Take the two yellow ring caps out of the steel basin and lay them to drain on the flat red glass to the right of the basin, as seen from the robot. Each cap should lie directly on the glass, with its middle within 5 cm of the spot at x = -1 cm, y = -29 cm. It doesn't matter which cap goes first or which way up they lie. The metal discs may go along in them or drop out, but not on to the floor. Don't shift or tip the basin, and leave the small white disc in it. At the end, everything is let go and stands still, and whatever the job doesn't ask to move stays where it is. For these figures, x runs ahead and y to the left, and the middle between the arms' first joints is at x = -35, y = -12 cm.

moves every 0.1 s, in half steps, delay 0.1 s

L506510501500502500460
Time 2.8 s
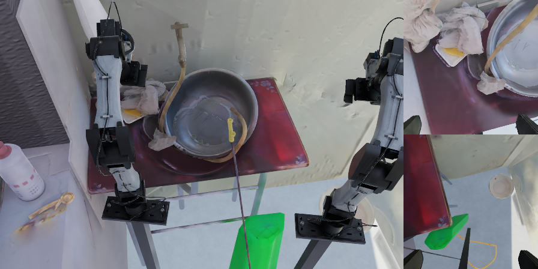C551 R617695445502589546600503491093 L440694460503588548600501492092

L514518504499502502460
L529540510498506503460
L545552517501510505479
L562578518497516505489
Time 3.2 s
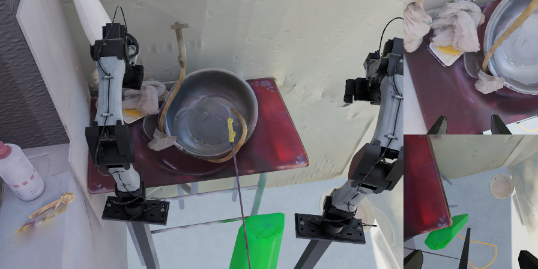C551 R617695445502589546600503491093 L445702462505590544599501486034

L572592519495520509500
L580606521491526511500
L583612525490530513500
L583622528486532515500
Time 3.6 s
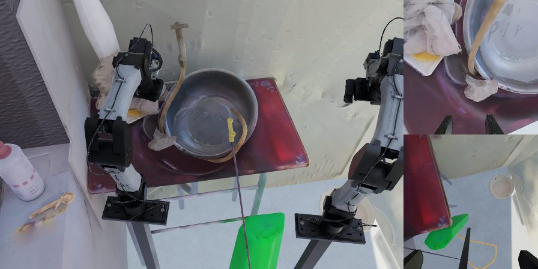C551 R617695445502589546600503491093 L457717465508591540596504471033

L583628528484534516500
L585626529486534515500
L585624529488534516500
L583618528490530513500
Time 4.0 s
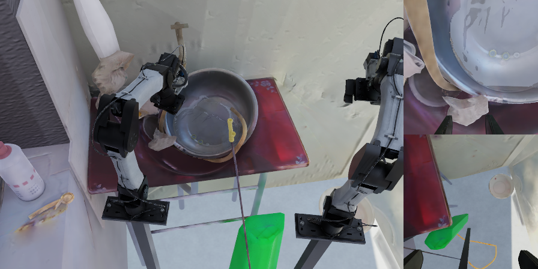C551 R617695445502589546600503491093 L473739470508595529587508452033

L580612530491526511500
L565598536495518509500
L554584546500510504500
L536566545504504500500
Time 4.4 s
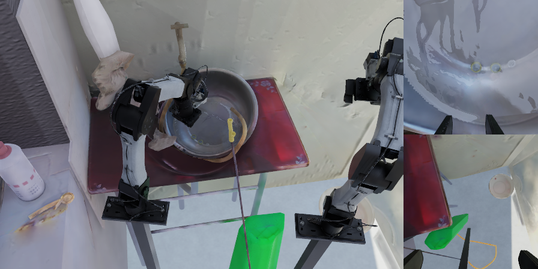C551 R617695445502589546600503491093 L485763474505598520579508439033

L525556540508500498500
L517544531508500498500
L509546517
L502540504
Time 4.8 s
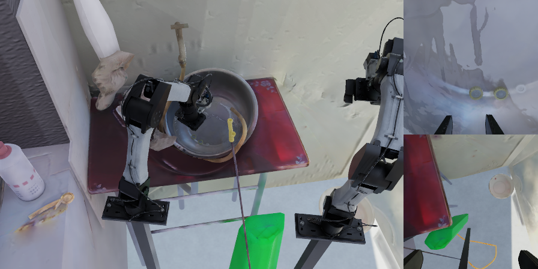C551 R617695445502589546600503491093 L488771479507597523578509439033

L500532500
L503516502
L504508505
L502506504
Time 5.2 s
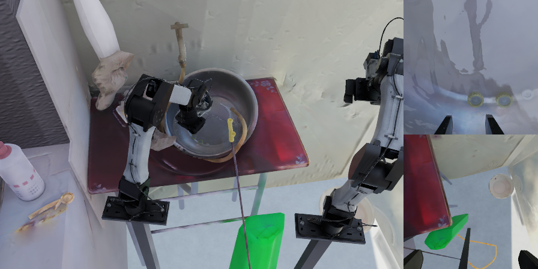C551 R617695445502589546600503491093 L488775478506597522578509439033

L502506504
L502506504
L502504504
hold
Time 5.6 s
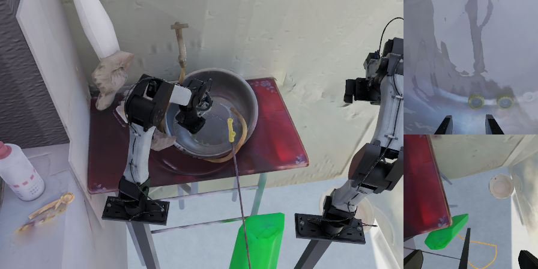C551 R617695445502589546600503491093 L488775479506597523578509439033

hold
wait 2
L503506499502500501500
L504514498501498503500
L502530492499498509500
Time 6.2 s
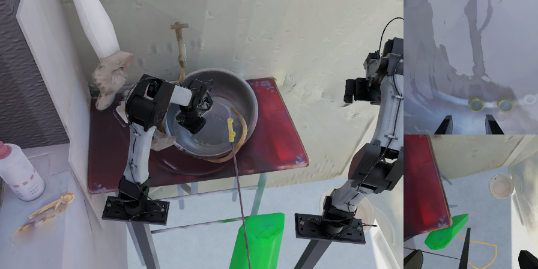C551 R617695445502589546600503491093 L489776479506597524578510438033

L498542487497496512500
L497542489498494511500
L494536494498494508500
L492522498500494504500
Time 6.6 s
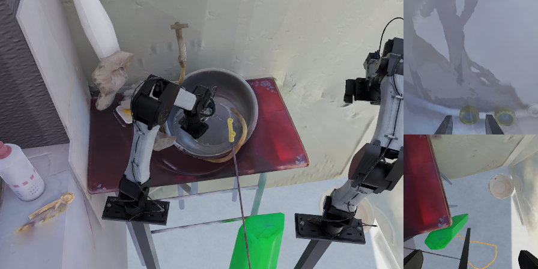C551 R617695445502589546600503491093 L490782478501597523577514438033

L494514499
L496506500
L497504498
L498504496
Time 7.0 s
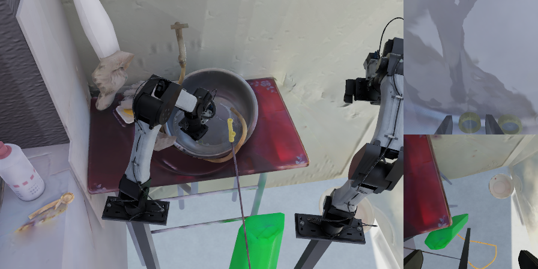C551 R617695445502589546600503491093 L489784478500597524577515438033

L498504496
L498502496
hold
hold
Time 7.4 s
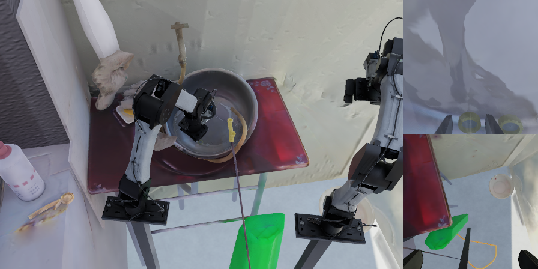C551 R617695445502589546600503491093 L489784478500597524578515439033

L498502499498500499477
L498502499498500499477
L499502497498500499489
L501502498498500499492
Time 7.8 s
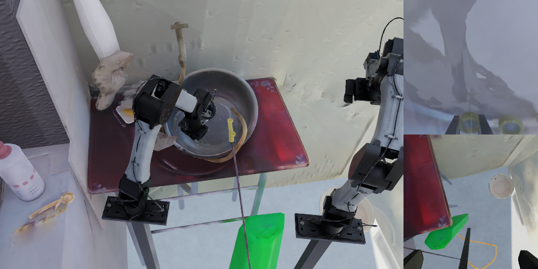C551 R617695445502589546600503491093 L489784478499597524578515440019

L501500498498500499492
L500500500498500499492
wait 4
L502492501
L503486502
L508464510
L514444515
L538418529509500493490
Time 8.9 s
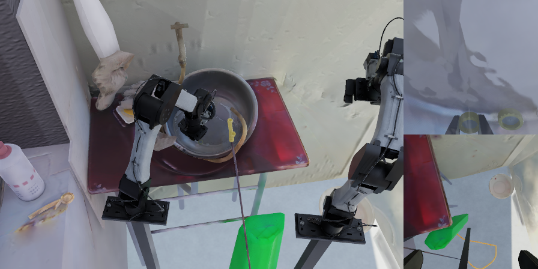C551 R617695445502589546600503491093 L488784475497598519578515439019

L563394546517500487490
L592372552523500481490
L611356551525500477490
L629348548525500473490
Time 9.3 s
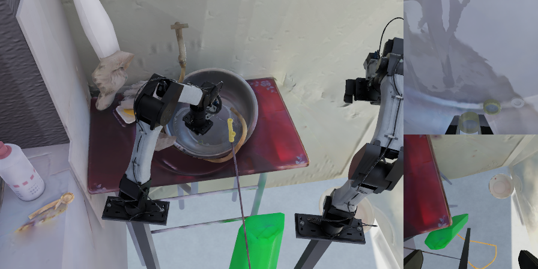C551 R617695445502589546600503491093 L497773478498598519577514438019

L639346544525498469490
L642354530525498466490
L644366515522496467490
L643386489518496469490
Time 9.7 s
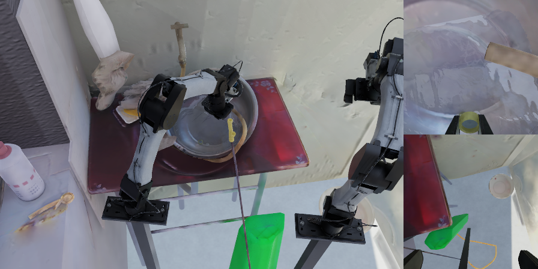C551 R617695445502589546600503491093 L515756482509595529578511438019

L644402471515496470490
L640430450512496475490
L638446442511494477490
L635478447510492483490
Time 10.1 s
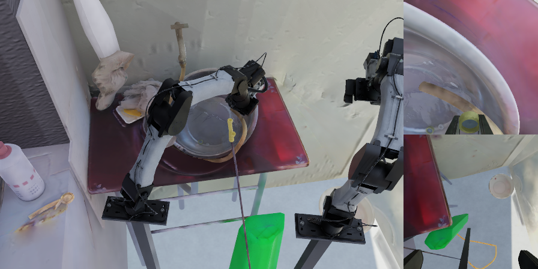C551 R617695445502589546600503491093 L539744475523591534577504437019

L634502458510490487490
L616534480508490491490
L598552495507490492490
L578554506509490493490
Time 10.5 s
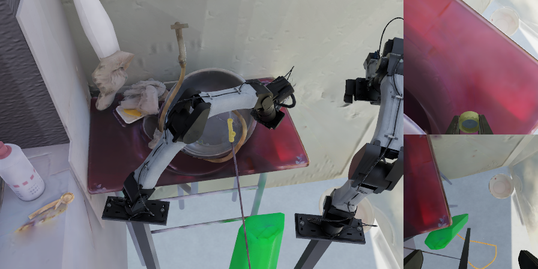C551 R617695445502589546600503491093 L563752465526590534577502436019

L567546512510492492490
L551534516511492493490
L543526514510494492490
L531516511510496492490
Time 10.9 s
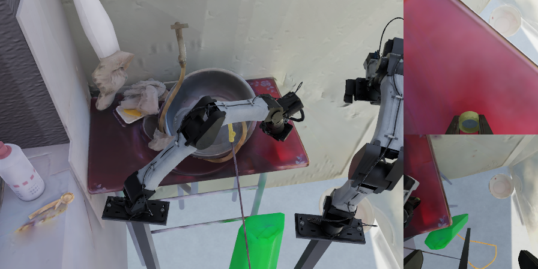C551 R617695445502589546600503491093 L569764465525590535579502438019

L523508511510496492490
L516500512509496493490
L507508509508498498490
L501514505507498500490
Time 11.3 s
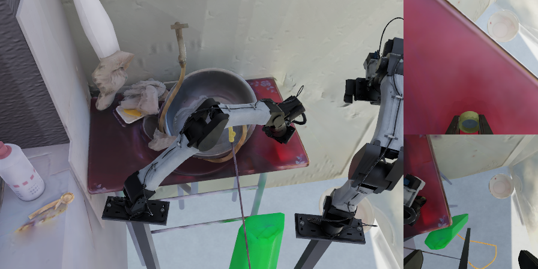C551 R617695445502589546600503491093 L572767466528589537579500439019

L501516503
L499510502
L502502504
hold
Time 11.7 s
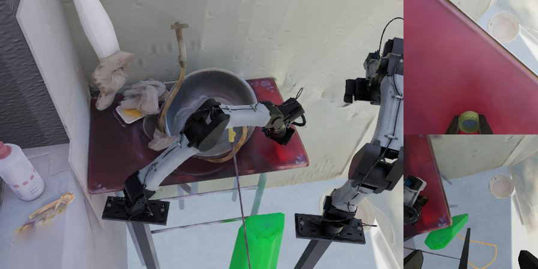C551 R617695445502589546600503491093 L572769466528588538580501439019

hold
hold
hold
hold
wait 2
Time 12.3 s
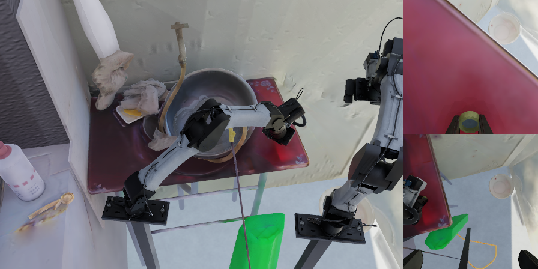C551 R617695445502589546600503491093 L572769466528588539580502440019

hold
L498502499499500502514
L498502499499500502514
L500490500500500500511
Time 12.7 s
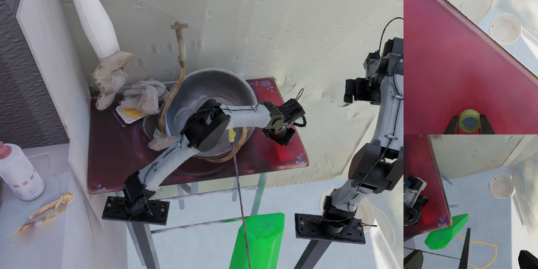C551 R617695445502589546600503491093 L572769466527588540580502440026

L500476500
L497450501
L493422500
L474382508
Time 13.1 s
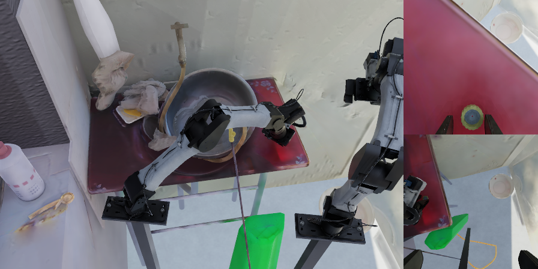C551 R617695445502589546600503491093 L570769466524589538580505440032

L460346516503500490500
L435314527506502485500
L406304542507504483500
L375350559501510491500
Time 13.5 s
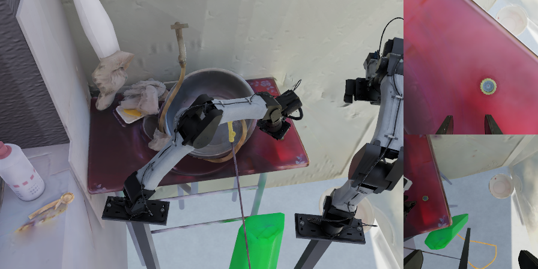C551 R617695445502589546600503491093 L562756466522590538580506440032

L361402567496518500500
L358464565489530507500
L362500558486538512500
L367522529485546514500
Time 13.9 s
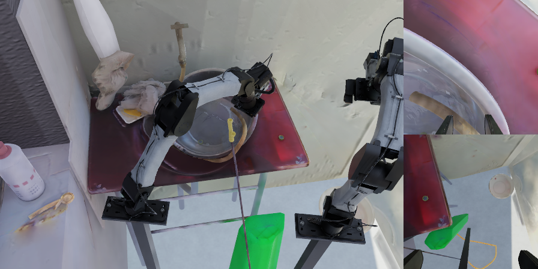C551 R617695445502589546600503491093 L535748481518593533578507438032

L375530503486548512500
L390534475488548509500
L404532462493546505500
L419526457496540500500
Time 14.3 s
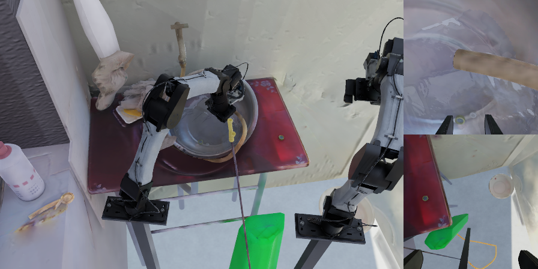C551 R617695445502589546600503491093 L514761480510598519566508426032

L429524459498534499500
L445518468500526496500
L455516474502520492500
L473510487504514489500
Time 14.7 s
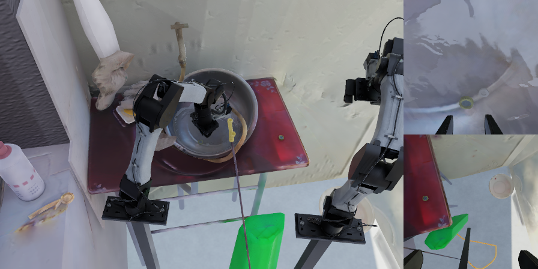C551 R617695445502589546600503491093 L500773472507599513555507417032

L487504495504508489500
L501492503505506487500
L509488505505504487500
L510480506503504488500
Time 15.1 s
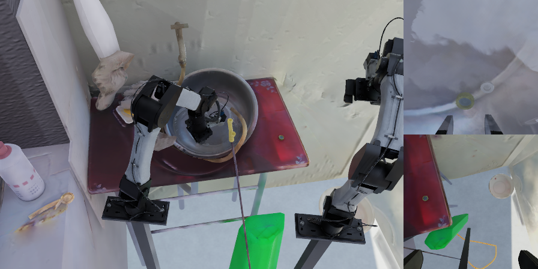C551 R617695445502589546600503491093 L496779470507599514552508415032

L510476506502504489500
L511474509502502489500
L511474509502502489500
L511474509502502489500
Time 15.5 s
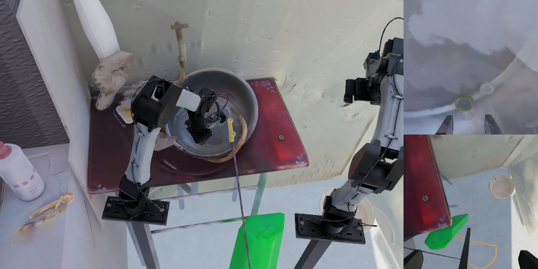C551 R617695445502589546600503491093 L496780470508599514552508415032

L511474509502502489500
L511474509503502490500
L511476509505502491500
L508478510504502493500
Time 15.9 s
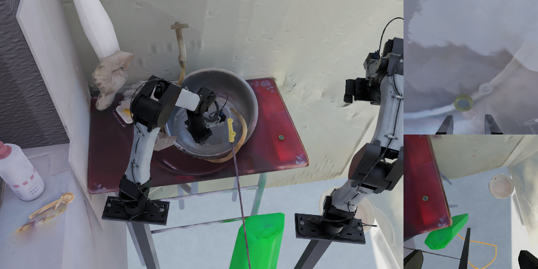C551 R617695445502589546600503491093 L496779470510599513552506415032

L505486507
L501494505
L502496504
L502496504
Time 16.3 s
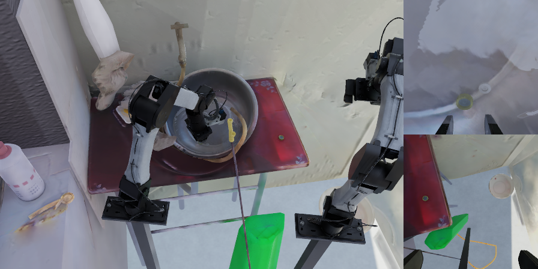C551 R617695445502589546600503491093 L497777470513598514551505414032

L502496504
L502496504
L502496504
L502496504
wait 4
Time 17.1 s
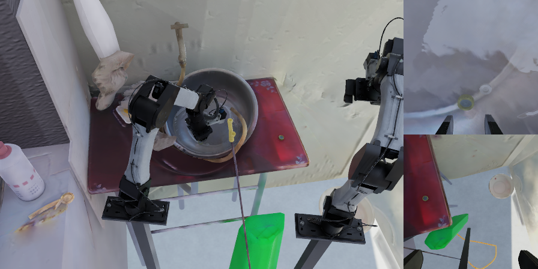C551 R617695445502589546600503491093 L497777471513598514551506414032

hold
L497506501
L496514502
L495528504499500497500
L493540505499500495500
L489550498495500497500
L487562483488502500500
L486568473486502504500
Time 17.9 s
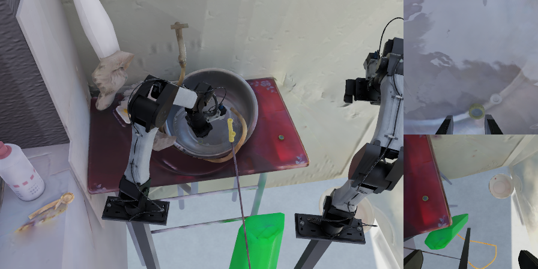C551 R617695445502589546600503491093 L498776475517597520552508415032

L485564470485502505500
L483554469487500506500
L482550471488500505500
L484548472488500505500
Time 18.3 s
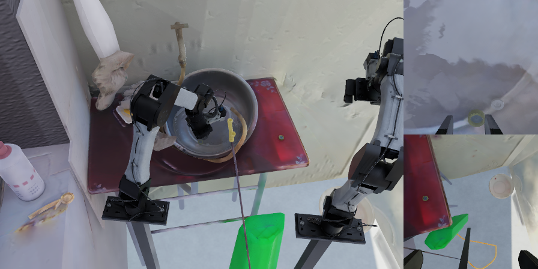C551 R617695445502589546600503491093 L498779475518597519552507415032

L483548469488500505500
L482548471488500505500
L485540475488500505500
L492520486494500503500
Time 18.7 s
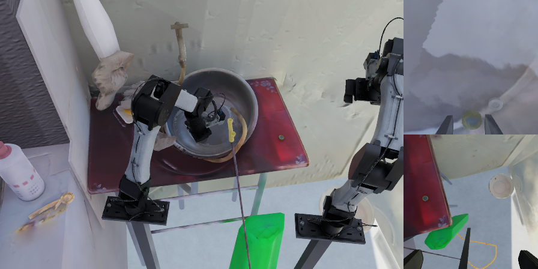C551 R617695445502589546600502491093 L497784472516598514552504414032

L498506496
hold
hold
hold
L500500500500500500478
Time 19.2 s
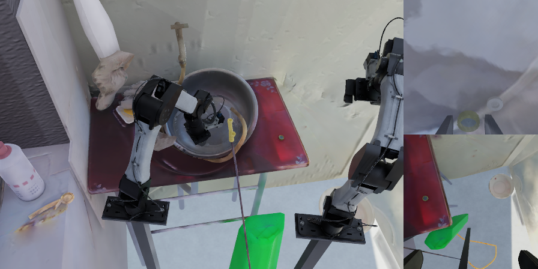C551 R617695445502589546600502491093 L496784472516598514552504414032

L500500500500500500478
L500500500500500500489
L500500500500500500492
L500500500500500500492
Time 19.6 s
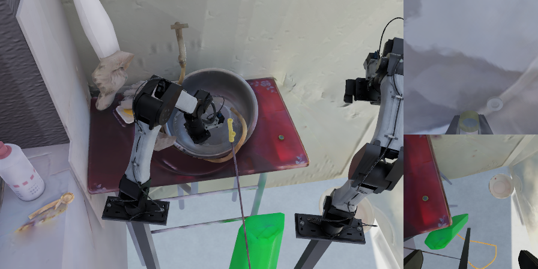C551 R617695445502589546600502491093 L496784472516598513551504414019

L500500500500500500492
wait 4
L502492501
L503484502
L508462507
L514440515
L536410533506496494490
L562382553515492490490
L590358569521484484490
